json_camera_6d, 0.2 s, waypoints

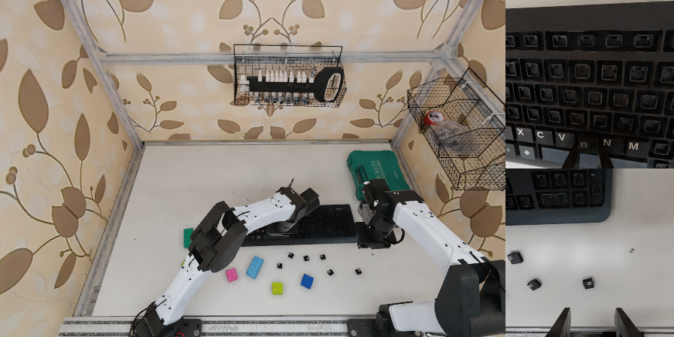R 345 235 836, 1 64 77, 100 0 -1, 36. L 80 214 952, -16 45 88, 99 5 15, 14. Camera 905, -1 -63 -78
{"right": {"position": [0.345, 0.235, 0.836], "rotation": [0.008, -0.772, 0.635, 1.000, 0.003, -0.009], "gripper": 0.036}, "left": {"position": [0.080, 0.214, 0.952], "rotation": [-0.019, -0.893, 0.450, 0.987, 0.054, 0.149], "gripper": 0.014}}

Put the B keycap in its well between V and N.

{"right": {"position": [0.345, 0.234, 0.836], "rotation": [0.008, -0.773, 0.635, 1.000, 0.004, -0.008], "gripper": 0.036}, "left": {"position": [0.079, 0.216, 0.954], "rotation": [-0.024, -0.839, 0.543, 0.998, 0.007, 0.055], "gripper": 0.008}}
